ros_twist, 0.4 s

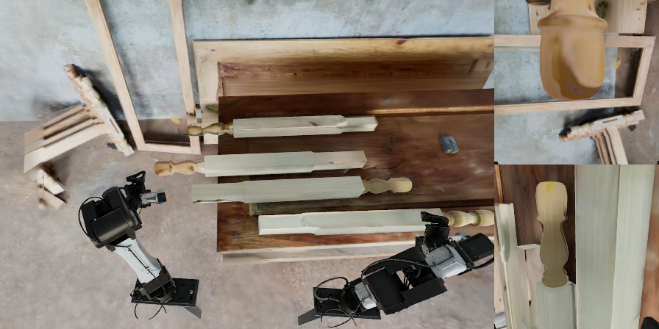R 226 -540 154, 79 -11 -61, -61 -5 -79, 93. L 377 457 70, 94 -6 -34, -35 -3 -94, 94. Camera -140 39 999, 56 2 -83, 6 -100 2

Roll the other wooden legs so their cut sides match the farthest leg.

finished: true
